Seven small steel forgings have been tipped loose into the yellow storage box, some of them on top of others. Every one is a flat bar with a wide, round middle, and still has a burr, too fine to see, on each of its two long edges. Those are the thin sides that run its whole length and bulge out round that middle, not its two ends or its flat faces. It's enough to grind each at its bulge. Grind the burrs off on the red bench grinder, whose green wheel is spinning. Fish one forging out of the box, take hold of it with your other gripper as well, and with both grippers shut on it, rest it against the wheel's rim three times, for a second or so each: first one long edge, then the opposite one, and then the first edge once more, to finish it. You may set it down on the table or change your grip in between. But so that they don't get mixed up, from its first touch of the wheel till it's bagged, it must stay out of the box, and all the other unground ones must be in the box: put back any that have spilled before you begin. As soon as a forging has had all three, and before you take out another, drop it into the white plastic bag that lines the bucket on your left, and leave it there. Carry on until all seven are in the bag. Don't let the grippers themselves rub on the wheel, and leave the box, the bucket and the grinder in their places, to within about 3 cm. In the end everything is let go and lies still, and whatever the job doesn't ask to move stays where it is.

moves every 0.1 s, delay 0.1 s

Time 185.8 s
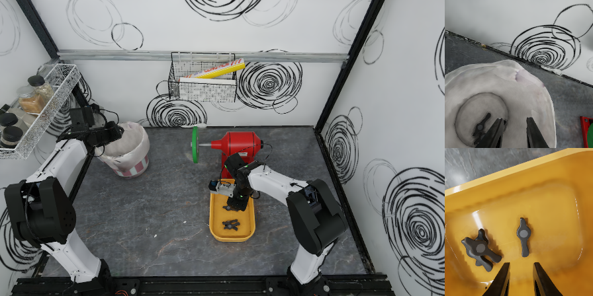C550 R511709352477597510533498594026 L400668414515560578592462512026

hold
hold
hold
hold
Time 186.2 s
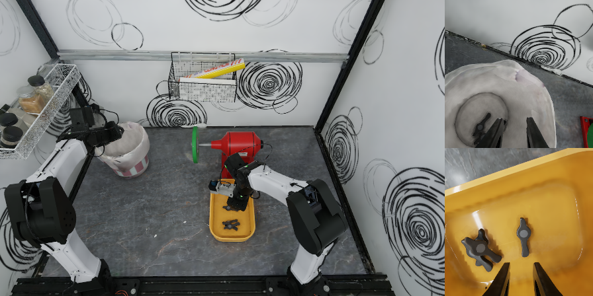C550 R511709352477597510533498594026 L400668414515560578592462512026

hold
hold
hold
hold
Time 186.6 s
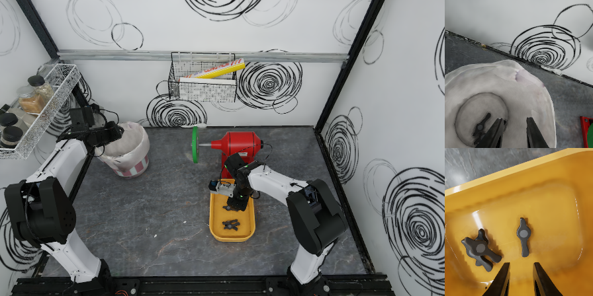C550 R511709352477597510533498594026 L400668414515560578592462512026

hold
hold
R503504501500499498500
R507508502500497496500
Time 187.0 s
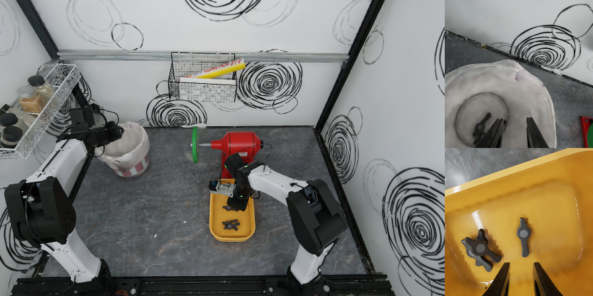C550 R511709352477597510533498594026 L400668414515560578592462512026

R510514503499496494506
R512520503499495493506
R508522503499496494500
R504520503500497496500
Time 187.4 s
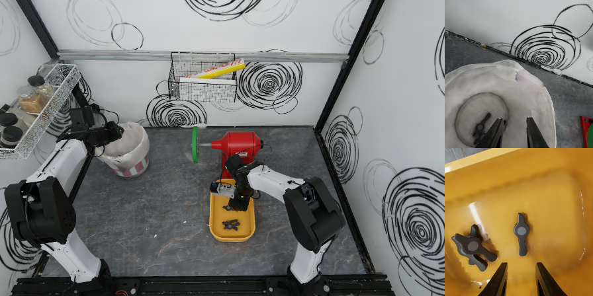C550 R513711352481598509531497595032 L400668414515560578592462512026

R500512504
R499511504
R498510503
R499511502
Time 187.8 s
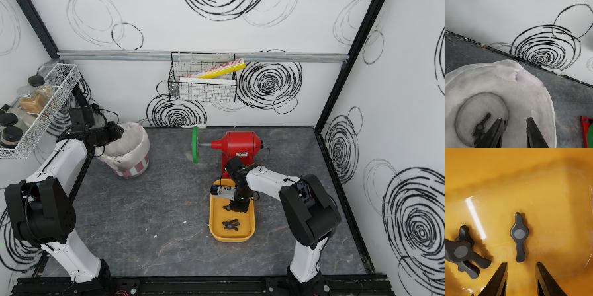C550 R514716353483598509529497596032 L400668414515560578592462512026

R499512501
R498511502
R498510502
R499509502
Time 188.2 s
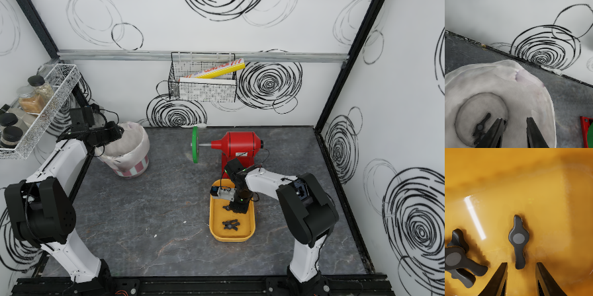C550 R514718353483598509529496596032 L400668414515560578592462512026

R499509501
R499508501
R499507500
R499505500
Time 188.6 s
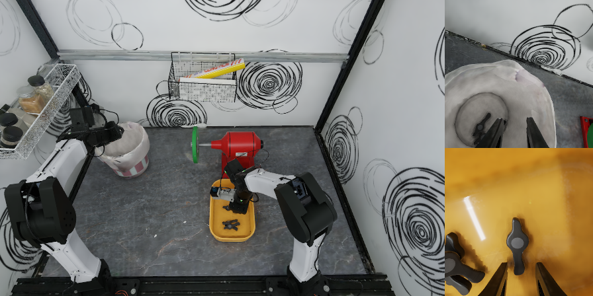C550 R514720354483598509529496596032 L400668414515560578592462512026

R499504500
R499504500
R499504500
R499503500
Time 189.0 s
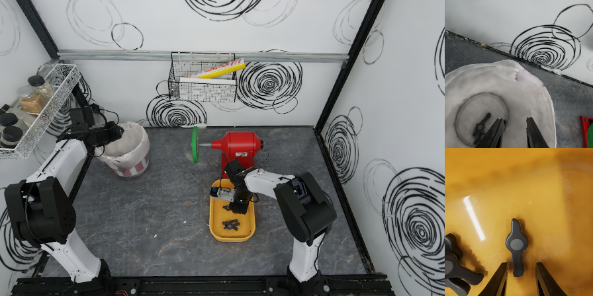C550 R514721354484598509529496596032 L400668414515560578592462512026

hold
hold
hold
hold
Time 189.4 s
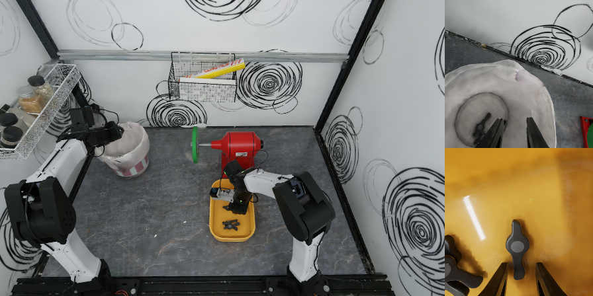C550 R514721354484598509529496596032 L400668414515560578592462512026

hold
hold
hold
hold
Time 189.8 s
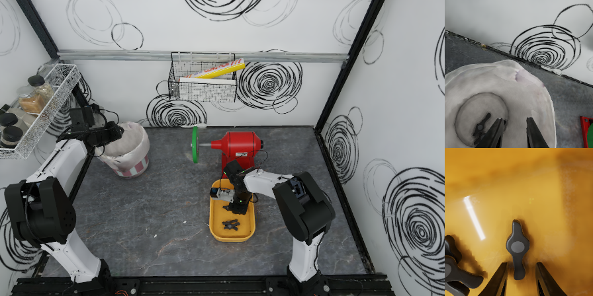C550 R514721354484598509529496596032 L400668414515560578592462512026

hold
hold
hold
hold
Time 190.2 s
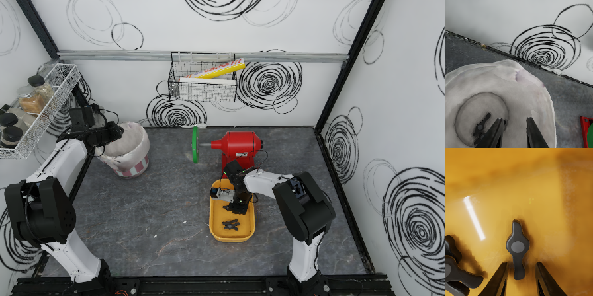C550 R514721354484598509529496596032 L400668414515560578592462512026

hold
hold
hold
hold
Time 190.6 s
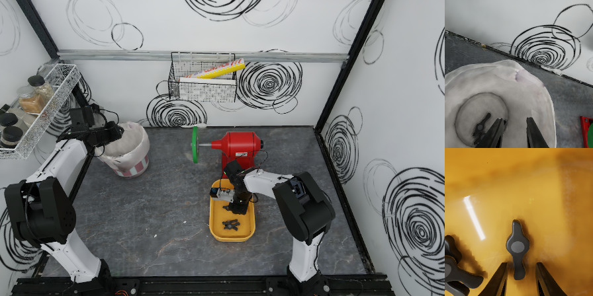C550 R514721354484598509529496596032 L400668414515560578592462512026

hold
hold
hold
hold
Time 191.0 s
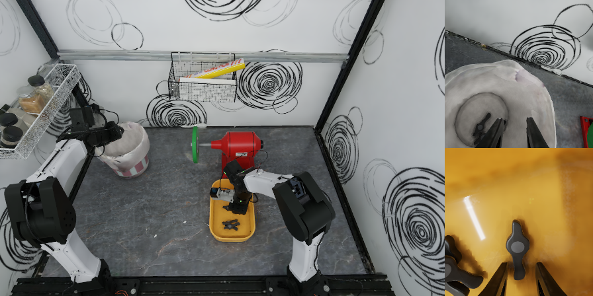C550 R514721354484598509529496596032 L400668414515560578592462512026

hold
hold
hold
hold
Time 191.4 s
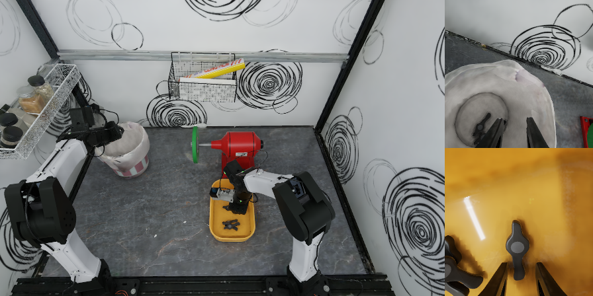C550 R514721354484598509529496596032 L400668414515560578592462512026

hold
hold
hold
hold
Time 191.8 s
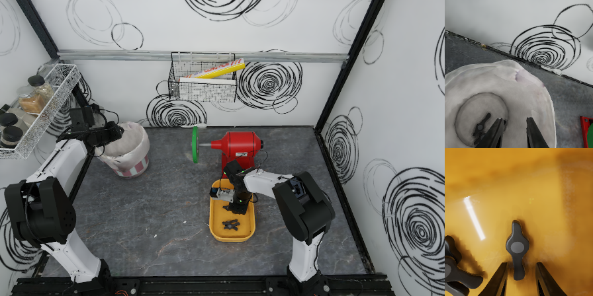C550 R514721354484598509529496596032 L400668414515560578592462512026

L504498497500502499500
L508497495499504498500
R500500500500500500468 L519495489499509495500
R500500500500500500468 L529492483499513493500
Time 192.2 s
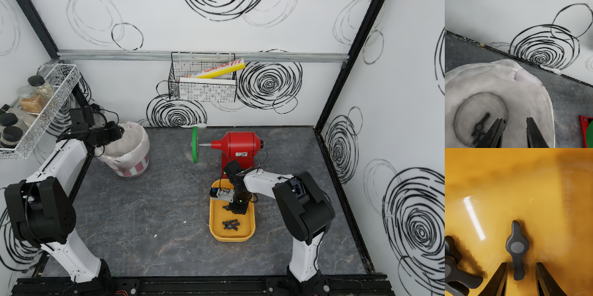C550 R514721354484598509529496596022 L401668414517560578591461511026

R500499500500500500487 L536491476499517491500
R500498500500500500488 L542490471499520490500
R501490499500500500488 L545492469499521490500
R502482499 L546495468499522489500
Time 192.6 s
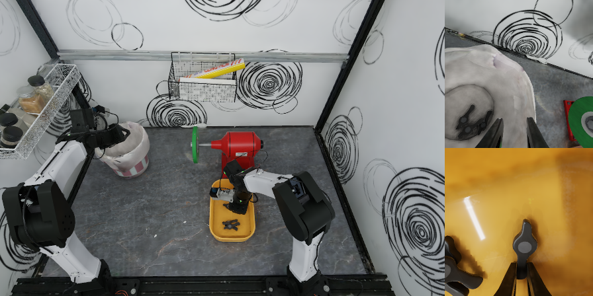C550 R514721354484598509529496596013 L409667409532559574588453500026

R499468501502499501490 L544499468499521490500
R496457504504498503490 L541501469499520490500
R495456505505498503490 L533499474499516492500
R488459509507496505490 L531498477500515492500
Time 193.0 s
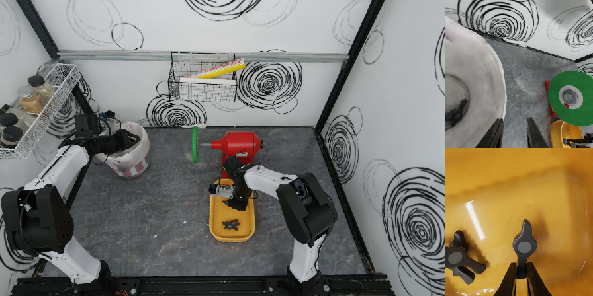C550 R513714356483598510528495596013 L421669402550557565582445485026

R482464510508494505490 L530499477500514492500
R478465513510493506490 L531500476500515492500
R472467518513492508490 L532501477501515491500
R469469523516491509490 L533500478502516491500
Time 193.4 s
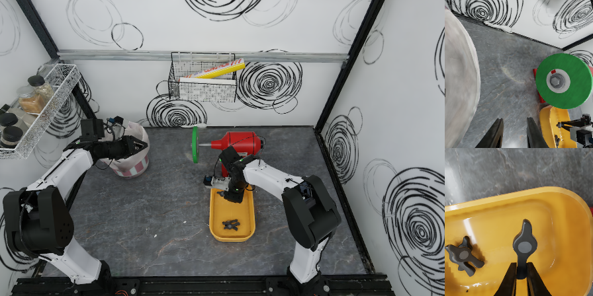C550 R508706359479596516524489597013 L427671398560555558576439479026

R470473523516492509490 L530500479502515491500
R466475528518492510490 L531500480503515491500
R463478532519491511490 L532502480503515490500
R466482531518492510490 L529503482502514491500
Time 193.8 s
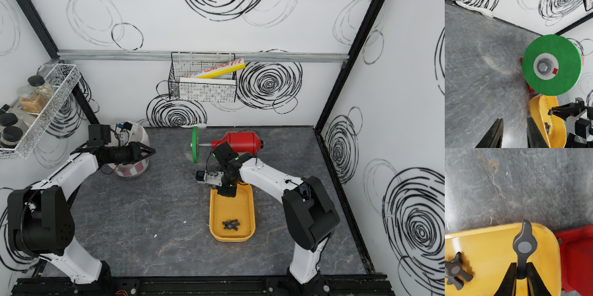C550 R500700364471592525516479596013 L436674392571550549568432471026

R464484533518492511490 L530504483502515491500
R462484534519492511490 L530507485502515490500
R464483532518492511490 L528511486501514491500
R467479533517493510490 L531517485499515490500
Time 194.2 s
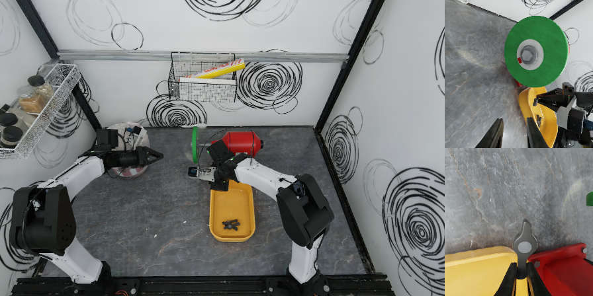C550 R491698372462586535510466594013 L444675388581544540558428462026

R471476535516494510490 L534518486499517488500
R478477530512496509490 L538518487499517488500
R485481522509497507490 L537518489498516488500
R491486513505498505490 L527510491499511491500
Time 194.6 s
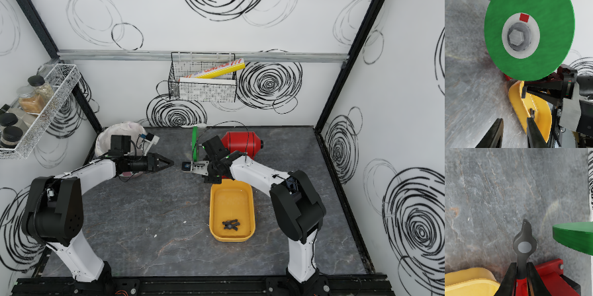C550 R483694380455578543507455589013 L456683385590536525544422456026

R493489509504499505490 L522505495500507493500
R494491508503499504490 L520503497500505495500
R495492507503499504490 L516504498499504496500
R495492507503499504490 L516506498498503497500
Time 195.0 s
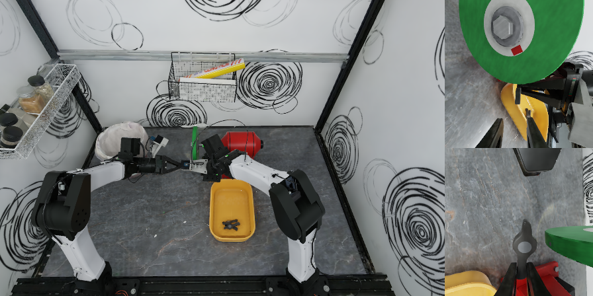C550 R482693382454577544506453588013 L463685384593531519537420452026

R495492506503500504490 L513506499498502497500
R496492506502500504490 L512505499498502498500
R497493505502500503490 L511506498498501499500
R499495504 L510507499
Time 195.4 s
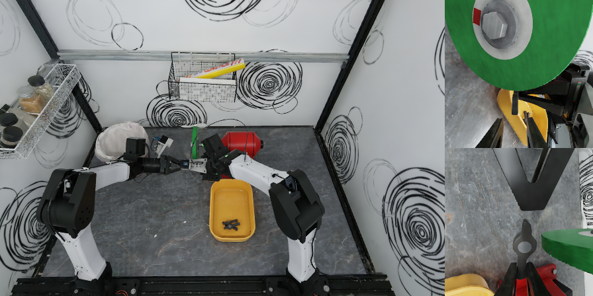C550 R481693382452576545506452588013 L467686384594529518535420451026

R500498502 L510507500
L509509500
L508509500
L507509500
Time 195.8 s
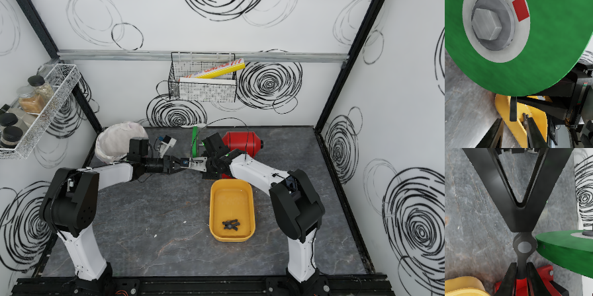C550 R480691383451574546507451587013 L470686385594529517534420451026

L505508499
L503508499
L502508499
L502508498
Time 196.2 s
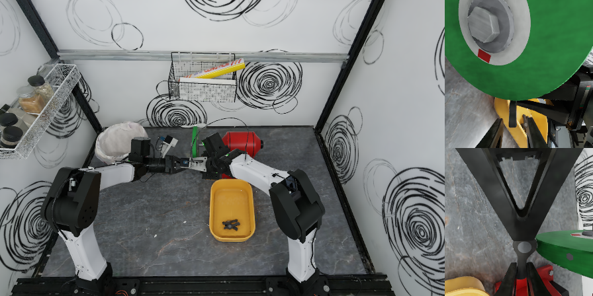C550 R480691383451574546507451587013 L471686385594529518534420451026

L502508498
L501508498
L501507498
L500505498
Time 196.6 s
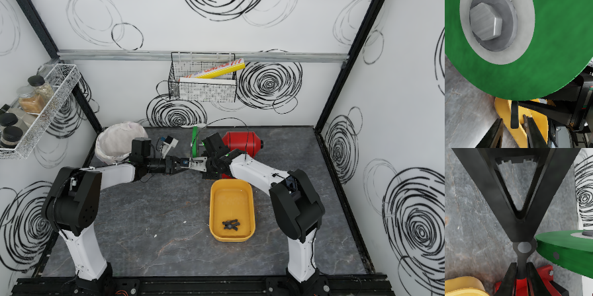C550 R480691383451574546507451587013 L471687385594529518534419452026

L500502499
hold
hold
hold
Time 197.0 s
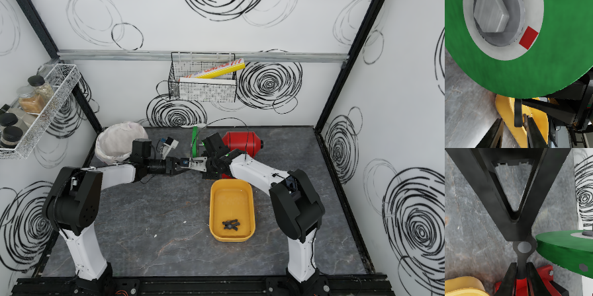C550 R480691383451574546507451587013 L471688384594529517534419453026

hold
hold
hold
hold
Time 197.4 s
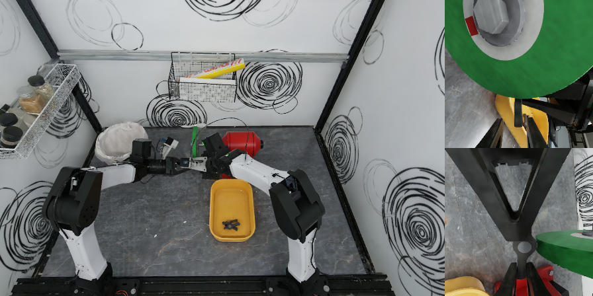C550 R480691383451574546507451587013 L471688384594529517534419453026

hold
hold
hold
hold
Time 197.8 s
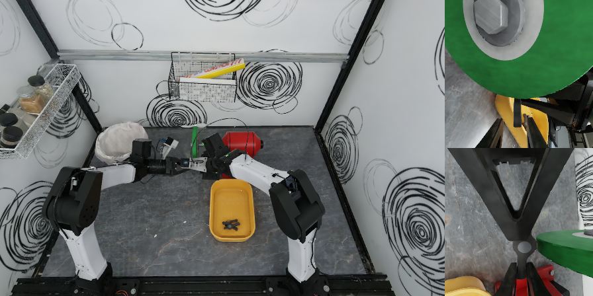C550 R480692383451574546507451587013 L471688384594529517534419453026

hold
hold
hold
hold
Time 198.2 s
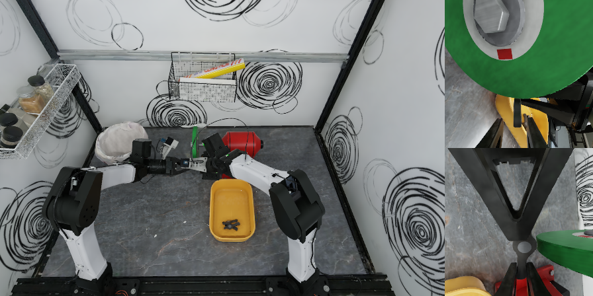C550 R480692383451574546507451587013 L471688384594529517534419453026

hold
hold
hold
hold
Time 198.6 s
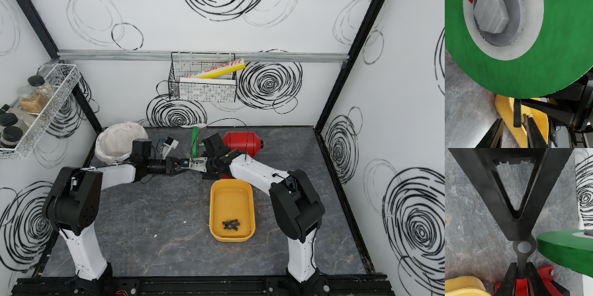C550 R480692383451574546507451587012 L471688384594529517534419453026

hold
hold
hold
hold
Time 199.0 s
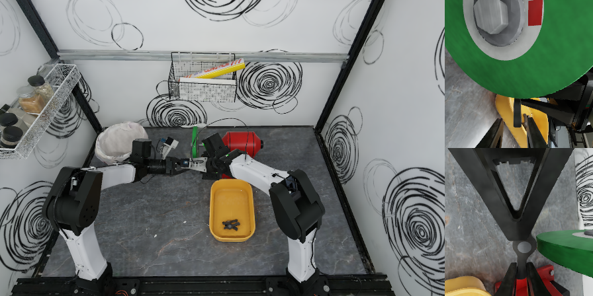C550 R480692383451574546507451587012 L471688384594529517534419453026

hold
hold
hold
hold
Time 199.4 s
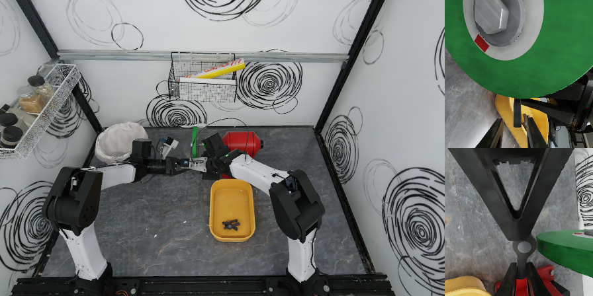C550 R480692383451574546507451587012 L471688384594529517534419453026

hold
hold
L500499501499501501500
L500498501499503502500
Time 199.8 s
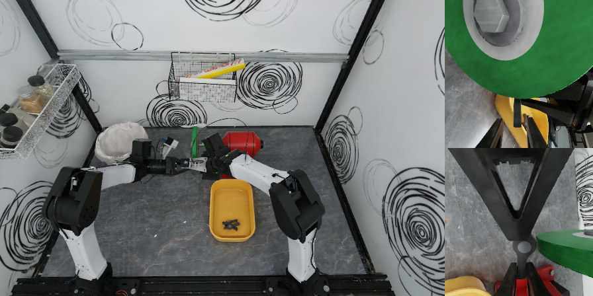C550 R480692383451574546507451587012 L471688384594529517534419453026

L501496503499506504500
L500495503499508506500
L500497500498508506500
L499501495497507505500
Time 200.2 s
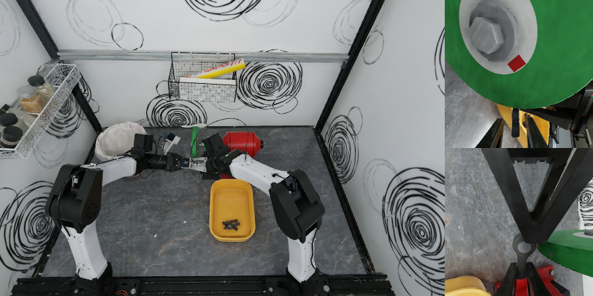C550 R480692383451574546507451587012 L472686387593533514536421450026

L498504492496505504500
L498505492496504502500
L499503494497502501500
L499501497
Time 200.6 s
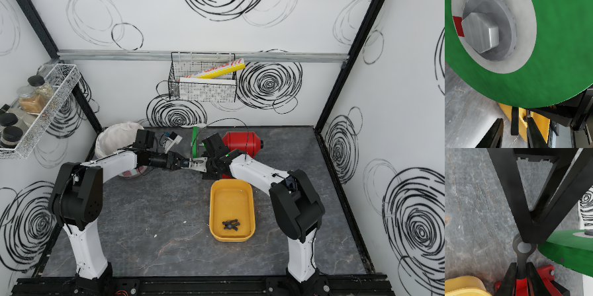C550 R480692383451574545507451587012 L472686387592537509537421450026

L499499498
hold
L500498500
L501497500
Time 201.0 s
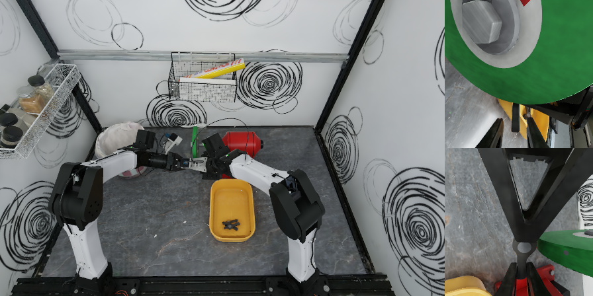C550 R480692383451574545507451587012 L471687385592538508537421452026

L501498500
hold
hold
hold
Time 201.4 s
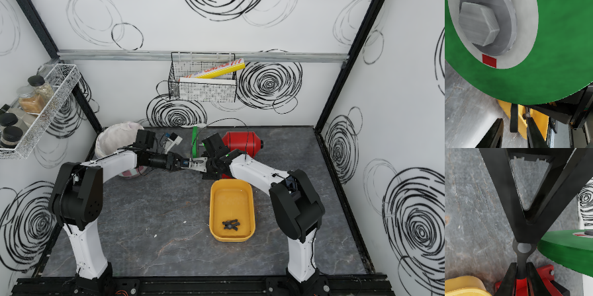C550 R480692383451574546507451587012 L472687385592538507536421451026

hold
hold
hold
hold
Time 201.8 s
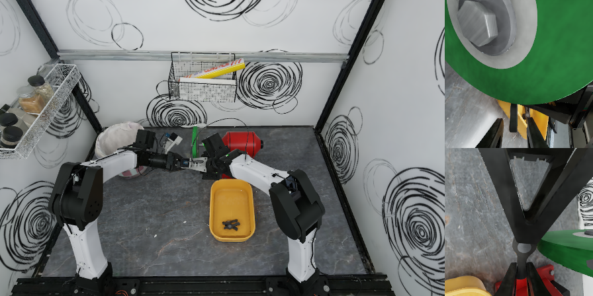C550 R480692383451574546507451587012 L472687385592538507536421451026

hold
hold
hold
hold
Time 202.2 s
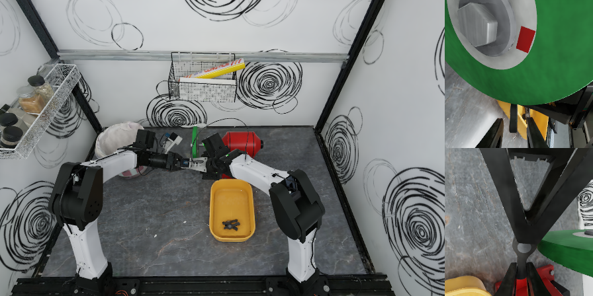C550 R480692383451574546507451587012 L472686386592538507536421451026

hold
hold
hold
hold
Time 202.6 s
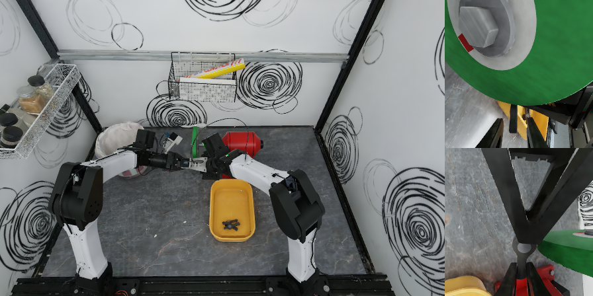C550 R480692383451574546507451587012 L472686386592537507536421451026

hold
hold
hold
hold
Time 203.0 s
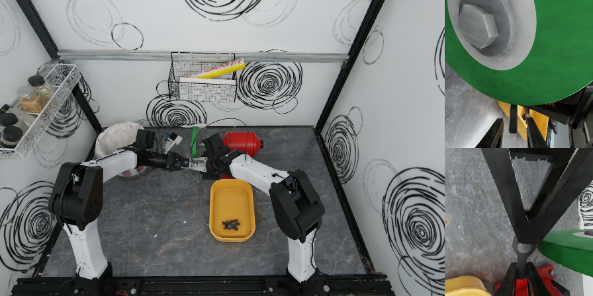C550 R480692383451574546507451587012 L472686386592537507536421451026

hold
hold
hold
hold
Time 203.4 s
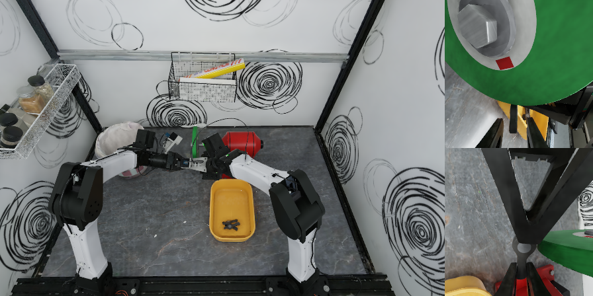C550 R480692383451574546507451587012 L472686386592537507536421451026

hold
hold
hold
hold
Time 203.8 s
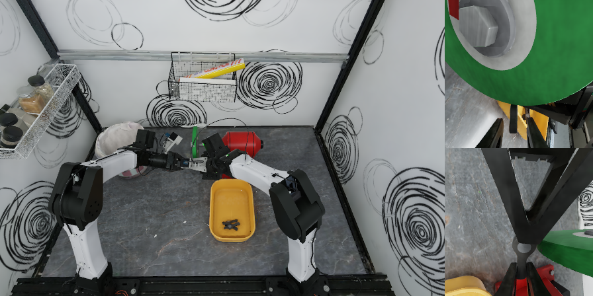C550 R480692383451574546507451587012 L472686386592537507536421451026

hold
L499500500500500500473
L499500500500500500473
L500500500500500500491
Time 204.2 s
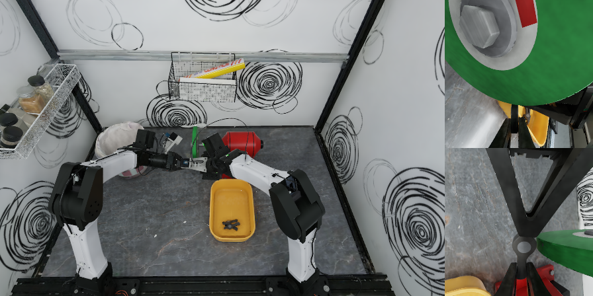C550 R480692383451574546507451587012 L472687386592538508537421451009

L500500499500501499492
L500500499500501499492
L500500499500501499492
R500500501
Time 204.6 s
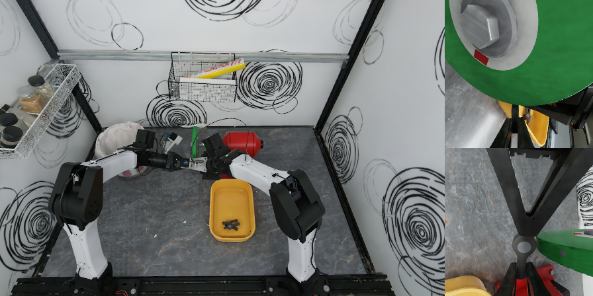C550 R480692383451574546507451587012 L472687386592538508537421451008

L501500499
R500499502 L501499501
R500498504 L500499502
R499497505 L500498503
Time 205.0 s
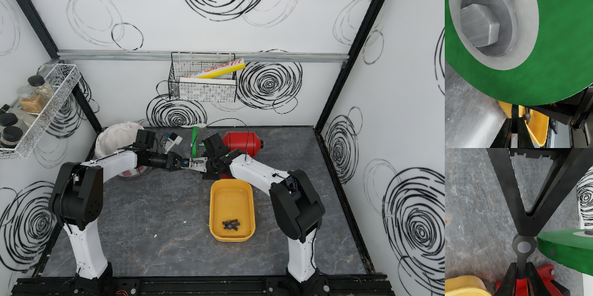C550 R481692383451575545507452587012 L472687386592538507536420451008

R499496506 L500497504
R498496507 L500496505
R498495507 L499496505
R498496507 L499497504
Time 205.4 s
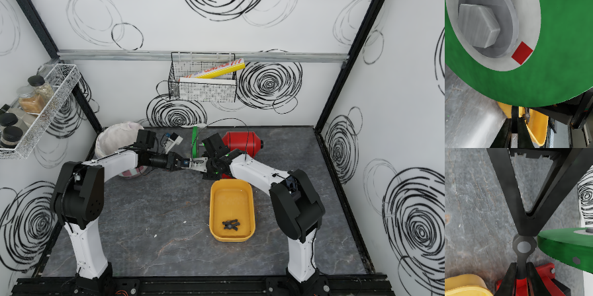C550 R481692383452575546508452587012 L472687386593537506535420451008

R497496507 L499497504
R497497506 L499497504
R497497506 L499498504
R497498506 L498499503
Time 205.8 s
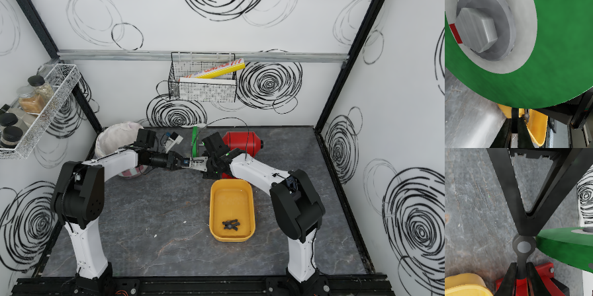C550 R481691383452575546508452587012 L472686386593537506535420451008

R497500504 L498501502
R497500503 L499501501
R498499503
R498499503
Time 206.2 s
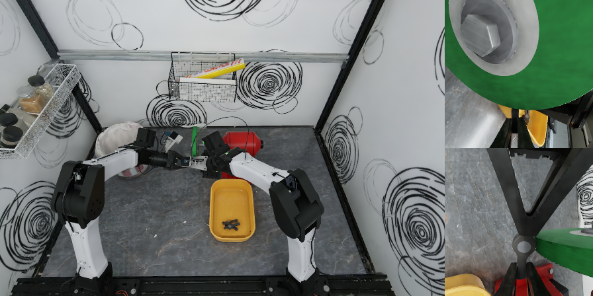C550 R481691384452575545507452588012 L472686387593537506535420451008

R498498503
R498498503
R499498503
R499498502
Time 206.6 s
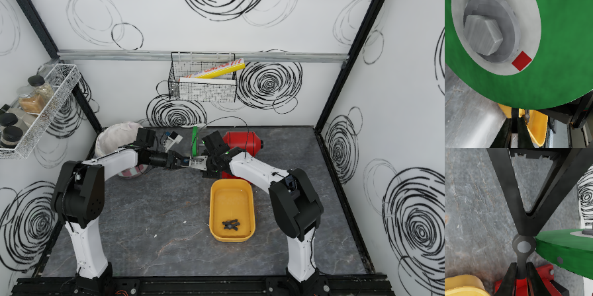C550 R481691384451575544507453588012 L472686387593537506535420452008

R499498502
R499498502
R499498502
R499498502
